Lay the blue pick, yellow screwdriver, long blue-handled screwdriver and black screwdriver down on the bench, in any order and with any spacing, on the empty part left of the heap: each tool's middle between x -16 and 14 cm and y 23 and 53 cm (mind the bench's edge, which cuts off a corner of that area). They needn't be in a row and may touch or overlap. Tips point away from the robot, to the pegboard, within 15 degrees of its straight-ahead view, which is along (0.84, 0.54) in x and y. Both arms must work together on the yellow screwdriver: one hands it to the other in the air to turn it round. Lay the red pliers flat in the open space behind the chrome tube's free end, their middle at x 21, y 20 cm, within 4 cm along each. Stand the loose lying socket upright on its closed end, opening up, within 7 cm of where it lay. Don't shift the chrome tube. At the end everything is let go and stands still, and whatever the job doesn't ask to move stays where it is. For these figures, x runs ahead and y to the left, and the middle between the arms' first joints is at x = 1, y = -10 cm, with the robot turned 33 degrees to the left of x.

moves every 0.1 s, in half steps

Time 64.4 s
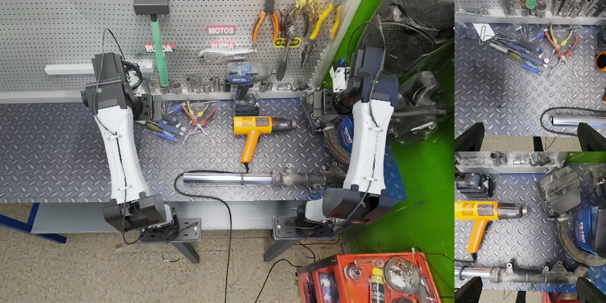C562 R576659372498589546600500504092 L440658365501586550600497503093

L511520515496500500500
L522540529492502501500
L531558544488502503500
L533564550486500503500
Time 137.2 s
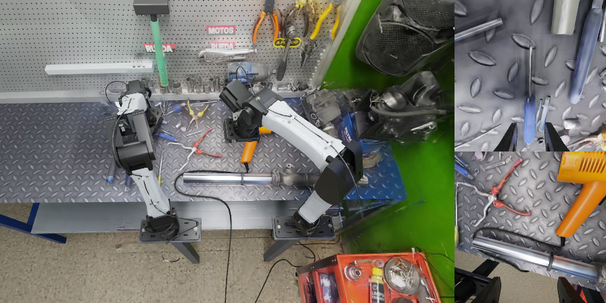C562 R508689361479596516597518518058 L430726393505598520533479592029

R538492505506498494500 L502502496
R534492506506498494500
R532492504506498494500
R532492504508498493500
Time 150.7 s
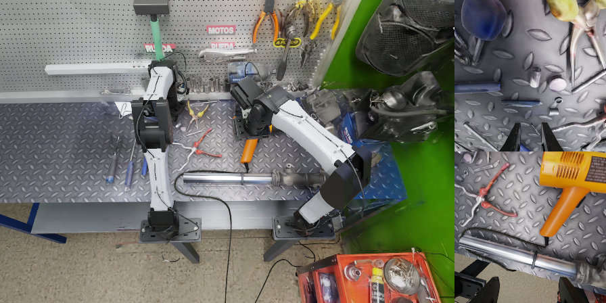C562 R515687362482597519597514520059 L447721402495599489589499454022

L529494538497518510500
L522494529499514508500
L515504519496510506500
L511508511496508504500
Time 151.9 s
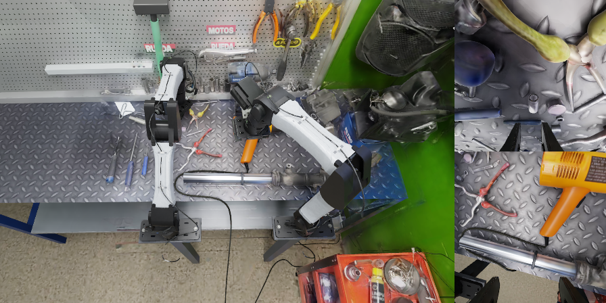C562 R515687362482597519597514520059 L451726408490598483585500448022

L508494501
L508496499
L508496499
L508498499
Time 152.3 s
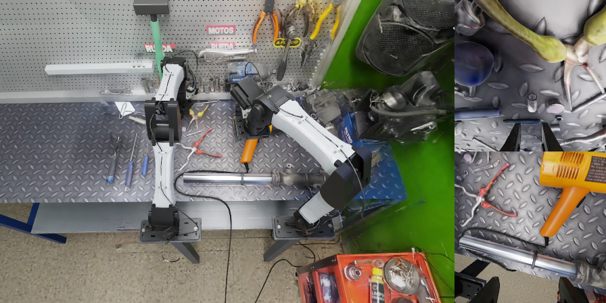C562 R515687362482597519597514520059 L451726408490598484585500447022

L506498502
hold
hold
hold
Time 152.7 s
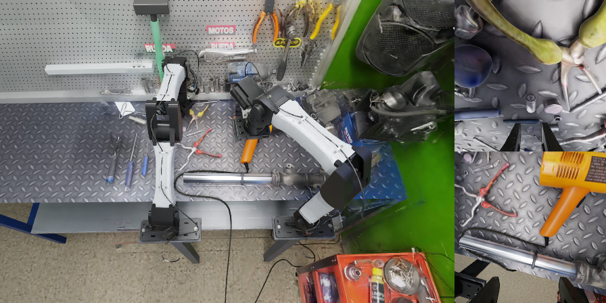C562 R515687362482597519597514520059 L452726408489598484584500446022

hold
L496512496498500502500
L494522494494500504500
L493534492490500505500
L495540492490500503500
L498530496
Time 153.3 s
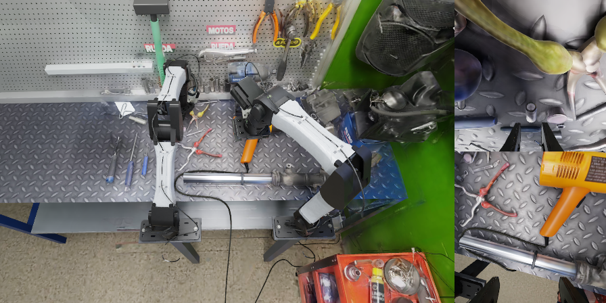C562 R515687362482597519597514520059 L451730407488597479584499446022

L500518500
L500516498498500500500
L500522498
L500522496
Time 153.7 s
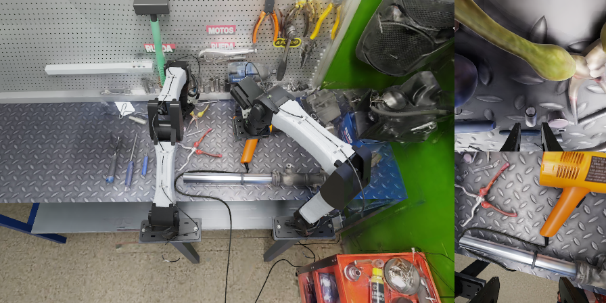C562 R515687362482597519597514520059 L451732407487597479584499446022

L500524496
L500526494494500500500
L499524492494500500500
L500520494
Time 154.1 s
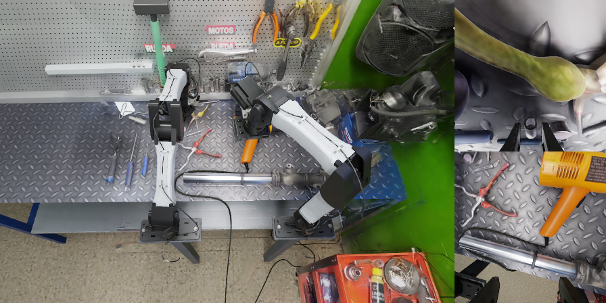C562 R515687362482597519597514520059 L451735407487597478584498446022

L500508498
L500504498
L500504498
L500504498
L500504498
L500504498
L500504496
L500504496
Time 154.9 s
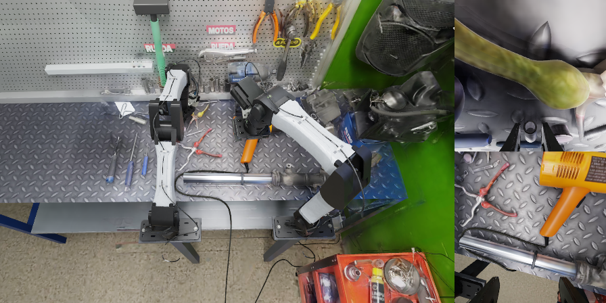C562 R515687362482597519597514520059 L451736407487596477584498446022

hold
hold
L500496502
L500496502
L500496502500500500479
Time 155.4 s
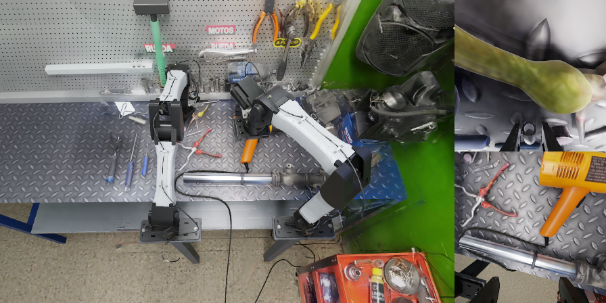C562 R515687362482597519597514520059 L451736407487596477584498446017

L500496502500500500479
L500496502502500500489
L500496504502500500489
L500496502500500500489
L500482504504500500490
L501468510510500499490
L499454510512500499490
L499440512514500501490
L499440510514500501490
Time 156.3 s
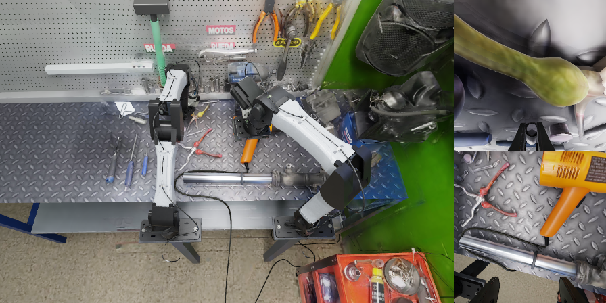C562 R515687362482597519597514520059 L451735407487597478584499446012

L501446512514500499490
L501456510512500499490
L501464508508500499490
L500466506508500499490
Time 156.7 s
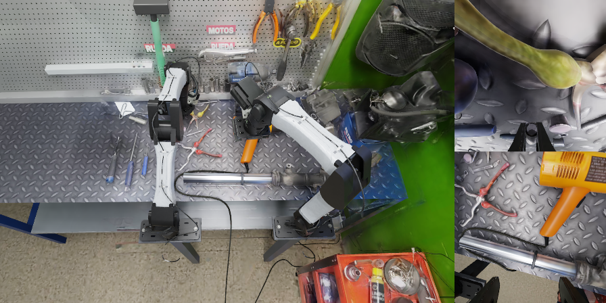C562 R515687362482597519597514520059 L451732408487597480584500446012

L501466508508500499490
L500468506508500499490
L500476506506500500490
L500486502
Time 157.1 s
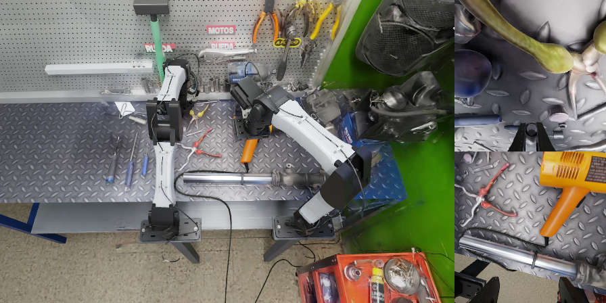C562 R515687362482597519597514520059 L451729409487598483584502446012

hold
hold
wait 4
L500502496506502494490
L498502494511504487490
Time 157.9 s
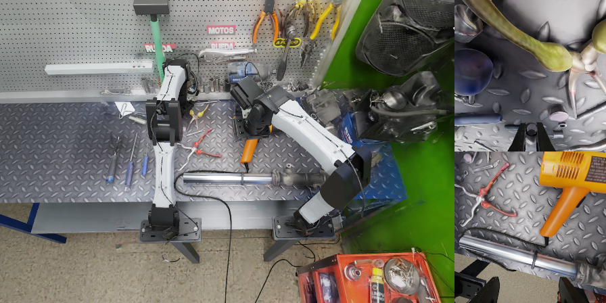C562 R515687362482597519597514520059 L451728409487598484584502446012

L495498488521506479490
L495496484524510472490
L491496479526512466490
L490500477526514464490
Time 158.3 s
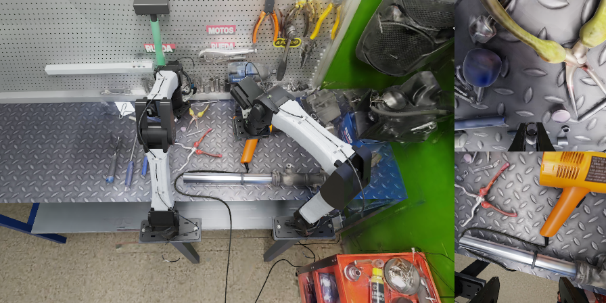C562 R515687362482597519597514520059 L450726408498600504582504443012

L496506474526516462490
L502508474525518460490
L504508476527518458490
L504506476527518458490
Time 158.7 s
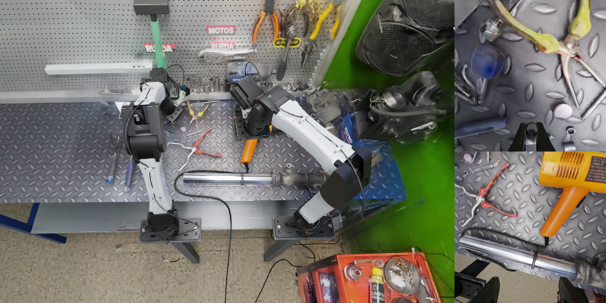C562 R515687362482597519597514520059 L447726406516596522579501439012

L506504476529518458490
L509502477531520458490
L511502477531520458490
L513500477531520458490
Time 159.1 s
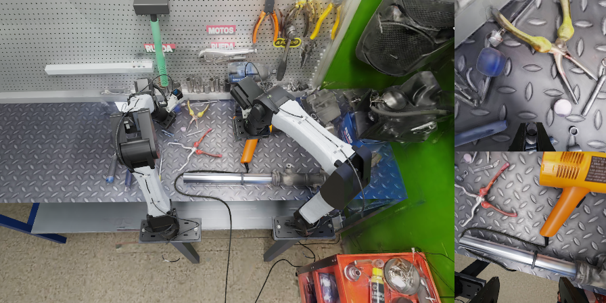C562 R515687362482597519597514520059 L446725404533587537576499434012

L513502477533520458490
L515500479535522458490
L515500479535520456490
L517502481535518456490
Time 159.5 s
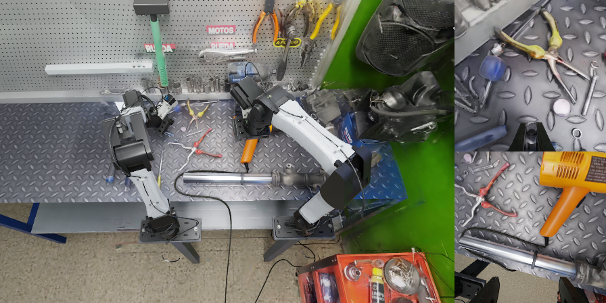C562 R515687362482597519597514520059 L444725403549571550571500430012

L519504481535514454490
L521512479533512452490
L522520474523512454490
L522532472513510455490
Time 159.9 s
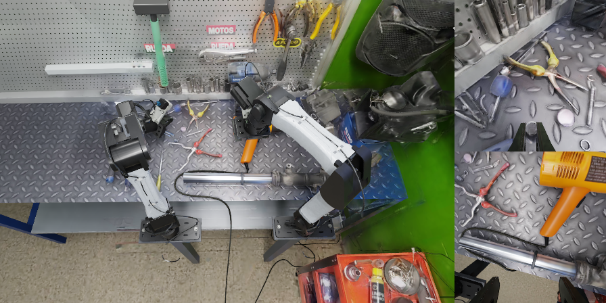C562 R515687362482597519597514520059 L444723404561549562568508427012

L522536472502508464490
L518534471494506470490
L514528475491504479490
L509528479493502484490
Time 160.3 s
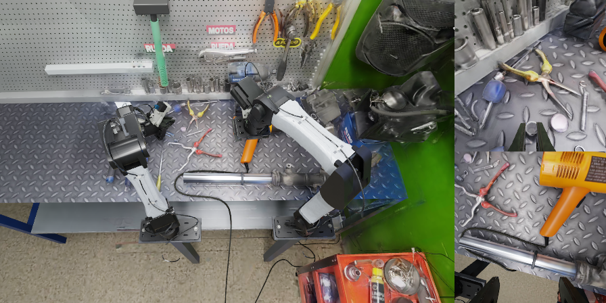C562 R515687362482597519597514520059 L446723403566542562567504426012

L507530480491502487490
L507532480491502487490
L505528484491502489490
L505516490495500492490
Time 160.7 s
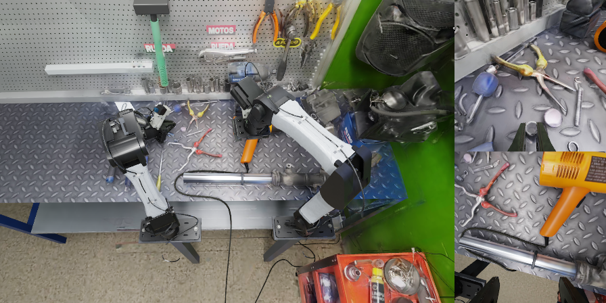C562 R515687362482597519597514520059 L446727401568541560567498426012

L502504496
hold
hold
hold
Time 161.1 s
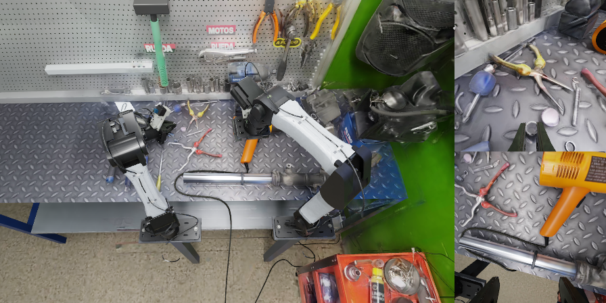C562 R515687362482597519597514520059 L447727401569540560567496426012

hold
L498508500
L498514500
L500520500
L502520498
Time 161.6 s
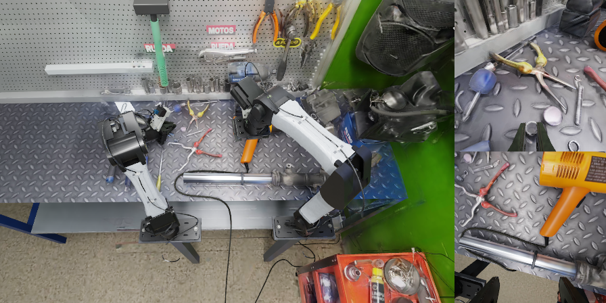C562 R515687362482597519597514520059 L447729401569540561567497426012

L502518498
L502518498
L500514500
L500510500
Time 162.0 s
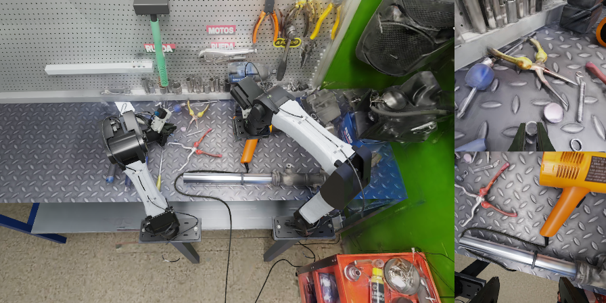C562 R515687362482597519597514520059 L447731401569540561567497426012

L500504500
hold
hold
L500502500500500502523
L500502500500500502523
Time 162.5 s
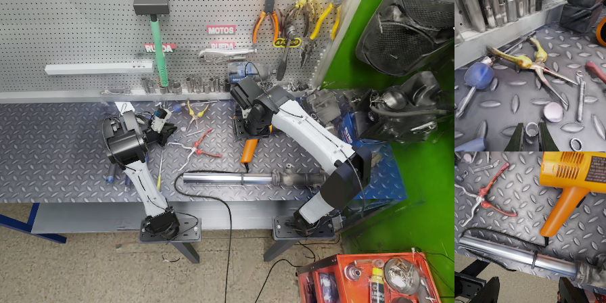C562 R515687362482597519597514520059 L447731401569540561567497426025

L500502500500500502518
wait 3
L500474504506500502500
L499448508510500501500
L494430494506490506500
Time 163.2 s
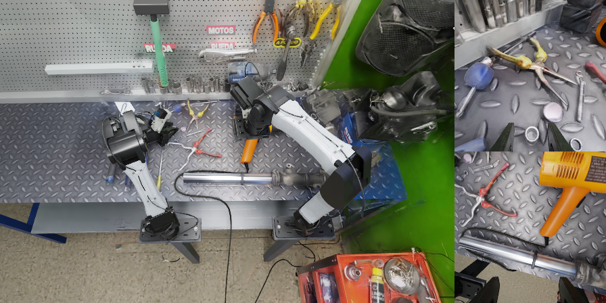C562 R515687362482597519597514520059 L447730400568540561567497426034

L489412481501482508500
L480410463491470511505
L471420454483460511505
L466430448479454513506
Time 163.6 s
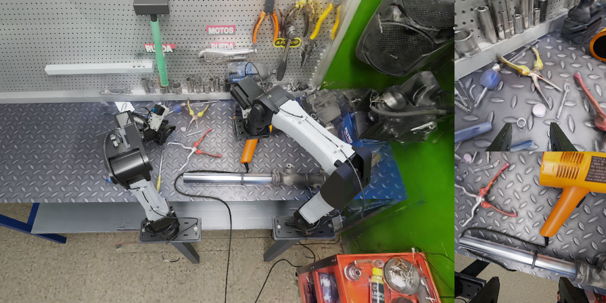C562 R515687362482597519597514520059 L446718393558546567576497435039

L464434446477452514500
L462436446475450516505
L458438447475450516500
L458438447477448516505
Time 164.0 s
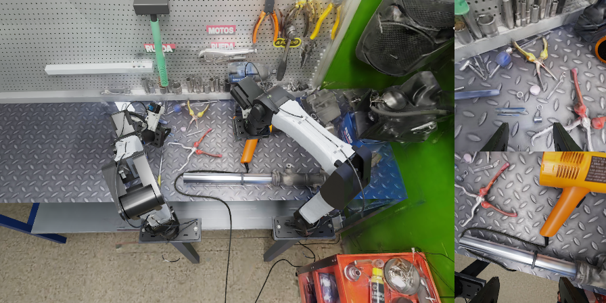C562 R515687362482597519597514520059 L443708383540560569589493455046

L458438445479448517500
L461440455483454517500
L462440466487460515500
L467448490495472512500
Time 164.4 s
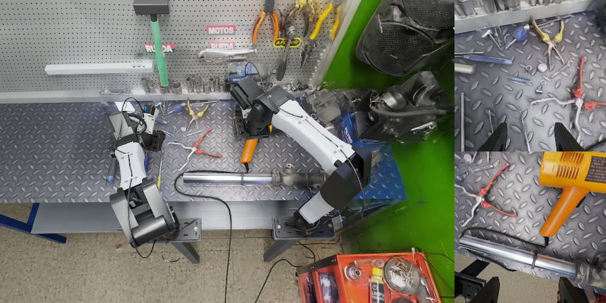C562 R515687362482597519597514520059 L439703374522572566597493475048

L476456504503484512500
L487464509507492508500
L493466509506496506500
L497466508506496506500
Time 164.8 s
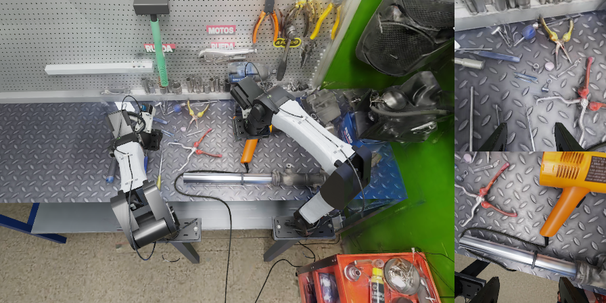C562 R515687362482597519597514520059 L437702374518573566598495479048

L497466508508496505500
L498470506508498505500
L498480504
L500490504
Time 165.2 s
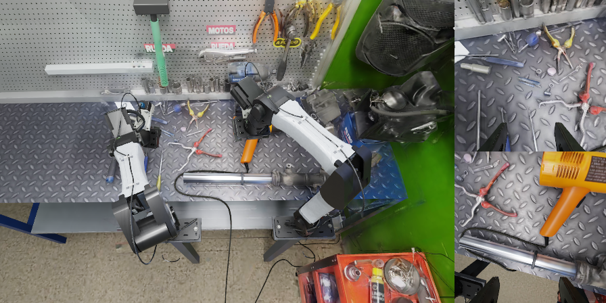C562 R515687362482597519597514520059 L436698375515571569598498480048

hold
hold
hold
hold
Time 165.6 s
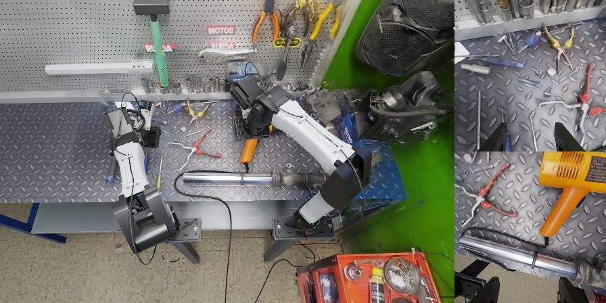C562 R515687362482597519597514520059 L436698375515571569598498480048

hold
hold
hold
hold
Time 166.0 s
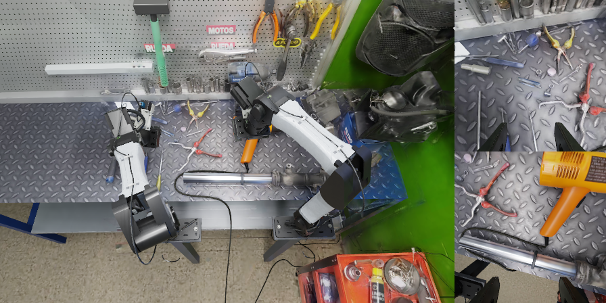C562 R515687362482597519597514520059 L436698375515571569598498480048

hold
hold
hold
hold
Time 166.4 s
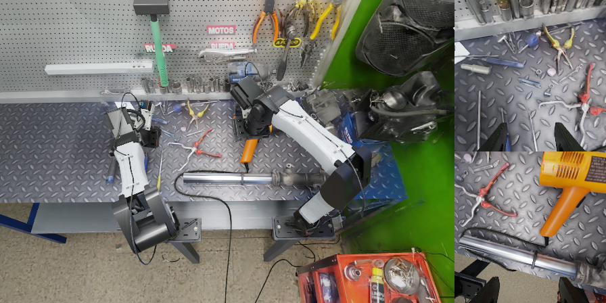C562 R515687362482597519597514520059 L436698375515571569598498480048

done
